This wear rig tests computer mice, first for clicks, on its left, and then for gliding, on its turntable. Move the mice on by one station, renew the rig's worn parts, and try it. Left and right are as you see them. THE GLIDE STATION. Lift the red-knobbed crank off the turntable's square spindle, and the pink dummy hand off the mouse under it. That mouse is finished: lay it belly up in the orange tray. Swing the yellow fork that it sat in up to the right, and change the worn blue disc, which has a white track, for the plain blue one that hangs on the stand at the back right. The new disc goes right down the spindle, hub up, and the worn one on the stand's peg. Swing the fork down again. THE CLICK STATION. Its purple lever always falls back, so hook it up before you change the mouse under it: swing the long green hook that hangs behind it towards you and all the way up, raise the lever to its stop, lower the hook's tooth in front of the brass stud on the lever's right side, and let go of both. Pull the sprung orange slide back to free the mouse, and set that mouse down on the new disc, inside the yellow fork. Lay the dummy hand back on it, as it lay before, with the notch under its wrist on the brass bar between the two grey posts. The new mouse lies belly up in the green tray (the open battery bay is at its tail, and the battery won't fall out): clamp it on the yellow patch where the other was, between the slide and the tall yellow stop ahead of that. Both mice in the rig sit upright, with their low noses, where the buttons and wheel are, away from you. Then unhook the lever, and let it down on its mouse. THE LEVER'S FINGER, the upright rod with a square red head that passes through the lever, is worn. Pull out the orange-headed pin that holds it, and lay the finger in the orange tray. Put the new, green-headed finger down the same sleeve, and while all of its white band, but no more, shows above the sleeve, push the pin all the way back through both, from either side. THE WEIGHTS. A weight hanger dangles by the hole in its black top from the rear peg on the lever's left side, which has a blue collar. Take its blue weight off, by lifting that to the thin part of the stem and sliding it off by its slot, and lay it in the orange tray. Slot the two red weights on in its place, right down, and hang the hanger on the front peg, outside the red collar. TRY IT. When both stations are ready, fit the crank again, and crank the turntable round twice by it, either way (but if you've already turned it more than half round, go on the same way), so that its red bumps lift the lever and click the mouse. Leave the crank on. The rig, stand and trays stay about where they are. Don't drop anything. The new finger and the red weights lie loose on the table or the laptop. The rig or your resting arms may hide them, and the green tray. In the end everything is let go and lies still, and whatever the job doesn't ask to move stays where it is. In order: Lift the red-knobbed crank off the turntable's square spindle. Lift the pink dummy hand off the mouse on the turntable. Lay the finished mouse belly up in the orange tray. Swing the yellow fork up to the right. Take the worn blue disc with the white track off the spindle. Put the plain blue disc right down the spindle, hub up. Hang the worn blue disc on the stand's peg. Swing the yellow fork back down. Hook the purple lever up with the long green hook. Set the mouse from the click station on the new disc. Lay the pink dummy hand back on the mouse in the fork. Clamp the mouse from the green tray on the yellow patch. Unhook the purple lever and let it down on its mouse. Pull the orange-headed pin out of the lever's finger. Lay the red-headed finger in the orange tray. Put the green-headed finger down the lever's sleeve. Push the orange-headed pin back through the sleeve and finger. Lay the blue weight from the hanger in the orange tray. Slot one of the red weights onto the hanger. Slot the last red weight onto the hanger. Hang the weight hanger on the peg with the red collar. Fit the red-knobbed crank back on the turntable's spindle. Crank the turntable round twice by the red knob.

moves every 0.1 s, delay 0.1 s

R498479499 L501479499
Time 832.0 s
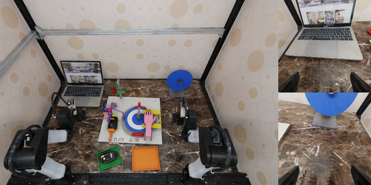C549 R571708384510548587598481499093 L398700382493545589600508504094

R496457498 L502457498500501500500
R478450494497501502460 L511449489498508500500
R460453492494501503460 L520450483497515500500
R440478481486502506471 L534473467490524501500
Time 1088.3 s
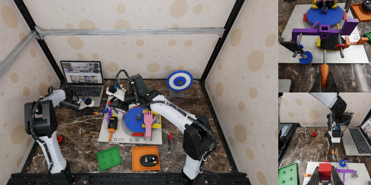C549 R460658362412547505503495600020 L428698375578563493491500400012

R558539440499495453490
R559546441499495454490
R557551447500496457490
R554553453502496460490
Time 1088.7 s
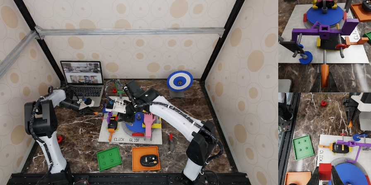C549 R474669345440580500496496600020 L428698375578563493491500400012

R552556458502497464490
R548554463502497467490
R545551466502498469490
R542548467503499470490
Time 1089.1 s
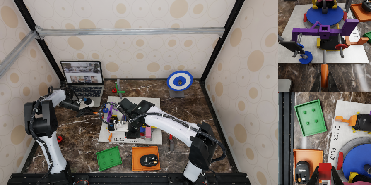C549 R487688331473596498489499599020 L428698375578563493491500400012

R535546474503500476490
R529546481502501481490
R520545492501502488490
R512545498501502494490
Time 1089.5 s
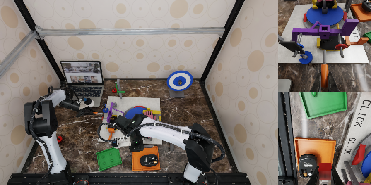C549 R497702322496600500486500599020 L428698375578563493491500400012

R506530500
R504515500
R502504500
R505502498
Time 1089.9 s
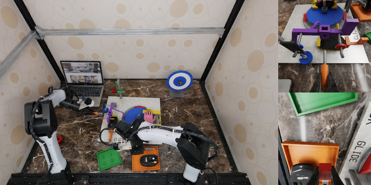C549 R497711323498600502487498599020 L428698375578563493491500400012

R507502496
R508502495498500498490
R509502495498500497490
R509502495498500497490
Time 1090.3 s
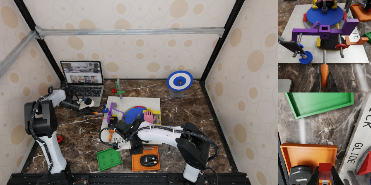C549 R496711324497600502488497599020 L428698375578563493491500400012

R509502495498500497490
R509502495498500497490
R509502495498500497490
R509502495498500497490
R508502495
R507501496
R504500498
R502499499
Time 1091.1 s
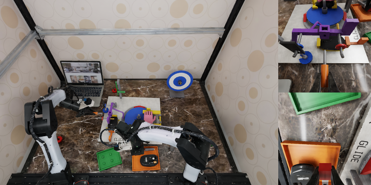C549 R498712322500600501488499599020 L428698375578563493491500400012

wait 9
R500503501500499501490
R500508500
R499512501500498502490
R496514502500497503490
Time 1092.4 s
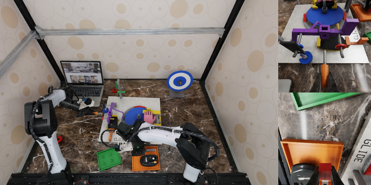C549 R500713322502600500488500599020 L428698375578563493491500400012

R494514503500497503490
R493515503500496503490
R494512502500496503490
R495510501499497502490
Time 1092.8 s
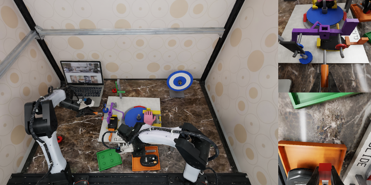C549 R500716321500600501486499599020 L428698375578563493491500400012

R495507501499497501514
R494505501499498501513
R495505501499498501511
R495505501
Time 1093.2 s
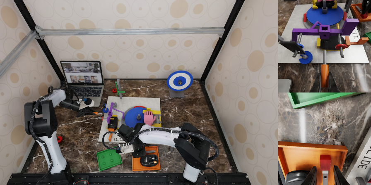C549 R500717322499600501485499599032 L428698375578563493491500400012

R495505502
R496505501
R496491501
R496477501
R499463505500502502512
R501453509502506503512
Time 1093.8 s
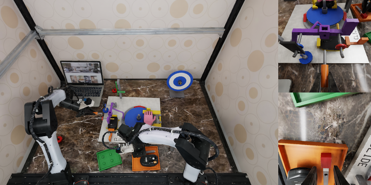C549 R500714321500600500485500599034 L428698375578563493491500400012

R510451513504514504507
R518454517505521503500
R524455521506526503500
R525455523507529503500
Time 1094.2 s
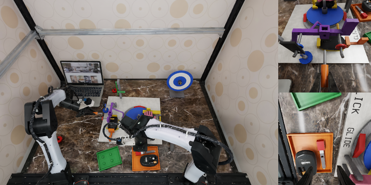C549 R503700325495600505498495600043 L428698375578563493491500400012

R527450527508532504500
R529446529509535504500
R533445531510539504500
R536447530511542504500
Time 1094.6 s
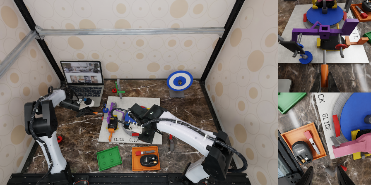C549 R511685333494599515530488594043 L428698375578563493491500400012

R540455528510544503500
R542462526510545502500
R544471525510545502500
R544478524510545501500
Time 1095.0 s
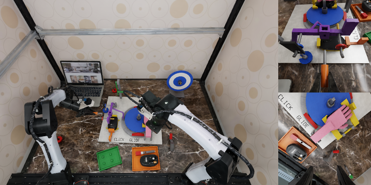C549 R524671340500597525567481571043 L428698375578563493491500400012

R546484522510546501500
R546488522510546501500
R546491520511546500500
R547492518512546500500
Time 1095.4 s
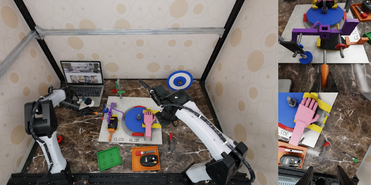C549 R538668344513595528592477533043 L428698375578563493491500400012

R547493515513546499500
R549494512513546499500
R550496509513546498500
R551498506513546497500
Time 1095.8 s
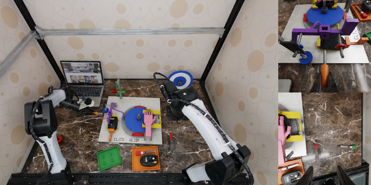C549 R552667347527592528596476487043 L428698375578563493491500400012

R551500503514545496500
R551502500514545495500
R551508497515545494500
R550513497516545493500
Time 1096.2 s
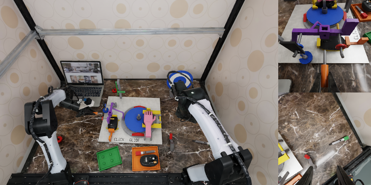C549 R567668345540589520579477444043 L428698375578563493491500400012

R550523495516545492500
R549529495517545491500
R549538494518544489500
R548544493519544488500
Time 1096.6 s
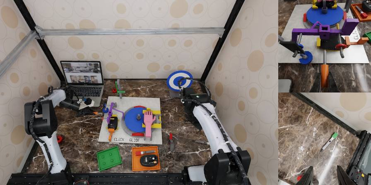C549 R583680339553584504540479411043 L428698375578563493491500400012

R547546493519542487500
R545544495519540486500
R541542499517533487500
R538542502514528488500
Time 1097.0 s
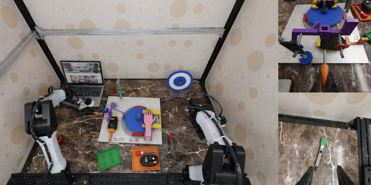C549 R593695333559580490503486401043 L428698375578563493491500400012

R533543505511518490500
R530544508509510491500
R521529510507504493500
R515513513506501493500
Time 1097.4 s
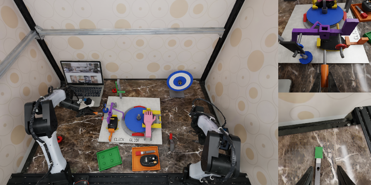C549 R601710330560578483483492402043 L428698375578563493491500400012

R512499515505499494500
R510498510502499495500
R508498505500499495500
R508498503499500496500
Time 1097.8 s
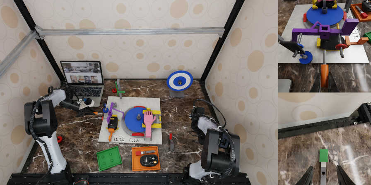C549 R602712333561578487482498402043 L428698375578563493491500400012

R507498502499500496500
R507498502498500496500
R507498502498500496500
R507498502498500496500
R507498502498500496500
R507498502498500496500
R507498502499500496500
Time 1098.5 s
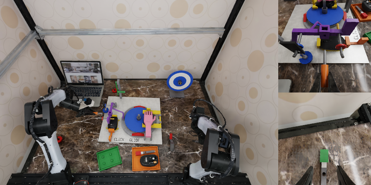C549 R603712333562577487482498402043 L428698375578563493491500400012

R505497503500500497500
R504497503
R503498503
R502498503
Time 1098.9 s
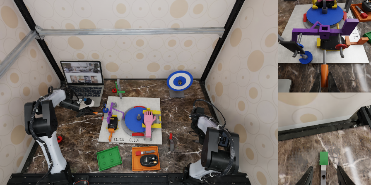C549 R604712333564576486481497402043 L428698375578563493491500400012

R502498503
R502498503
R502498503
R502498503
R501498503
R501499503
R501499502
hold
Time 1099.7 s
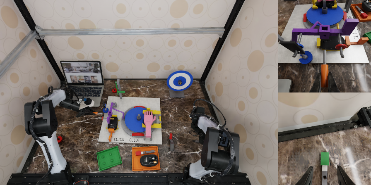C549 R604712333564576486482497402043 L428698375578563493491500400012

hold
R503507501
R505514500
R505513499
R504516496
R503516496
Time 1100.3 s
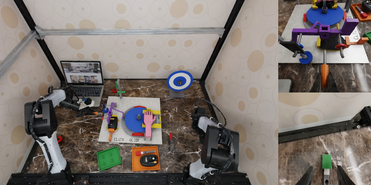C549 R606714334564575486481498402043 L428698375578563493491500400012

R503517496
R501513496
R501511497
R501511496
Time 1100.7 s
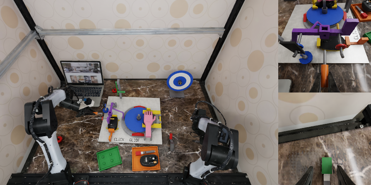C549 R607717334564575487481499402043 L428698375578563493491500400012

R501514495
R501515494
R500514495
R500510496
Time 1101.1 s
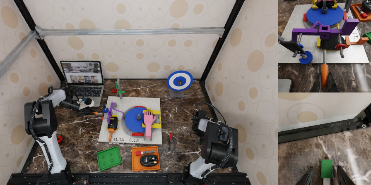C549 R608720334564575486481498402043 L428698375578563493491500400012

R499507496
R498506496
R497506495
R497506494
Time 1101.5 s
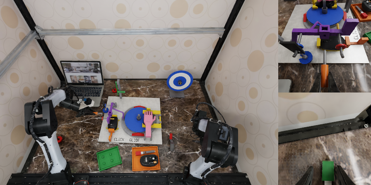C549 R609721334565575487481499402043 L428698375578563493491500400012

R497506493
R497506493
R497506493
R497505494
R497505494
R497505495
